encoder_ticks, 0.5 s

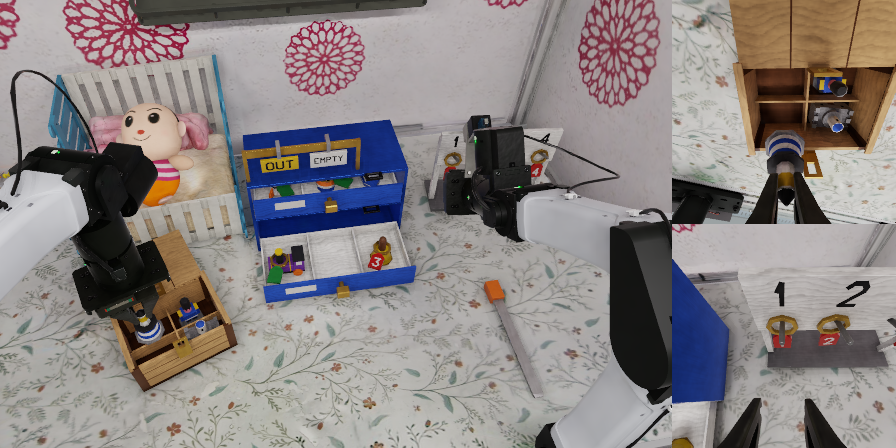R joints 1 93 55 -1 7 5, 451 -318 130, 78 -10 -61, -13 -99 0, 34. L joints -20 100 87 -79 1 -41, 290 194 140, -2 0 -100, 35 -94 -1, 13. Camera -119 2 745, 65 -12 -76, -18 -98 0
2059,3102,2677,2034,2126,2104,34,1825,3191,3037,1154,2059,1583,13

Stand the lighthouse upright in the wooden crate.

2059,3102,2677,2034,2126,2104,34,1825,3178,2996,1200,2058,1576,0
